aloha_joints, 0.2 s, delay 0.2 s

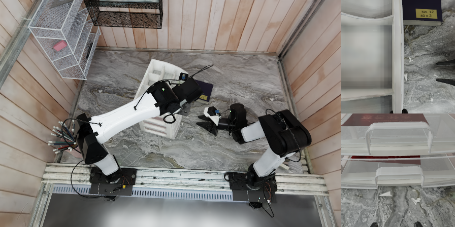R joints 19 98 21 47 -51 -25, 263 -76 55, 26 91 -32, 96 -28 -1, 32. L joints -57 92 91 -66 -21 -39, 251 28 220, 50 -12 -86, -24 -97 -1, 5. Camera -166 42 934, 47 2 -88, 4 -100 0
[-0.993, 1.606, 1.597, -1.150, -0.361, -0.678, 0.05, 0.334, 1.712, 0.358, 0.823, -0.883, -0.432, 0.34]

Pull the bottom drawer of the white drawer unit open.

[-1.001, 1.604, 1.595, -1.165, -0.348, -0.672, 0.00, 0.514, 1.994, 0.531, 1.017, -0.766, -0.319, 0.33]
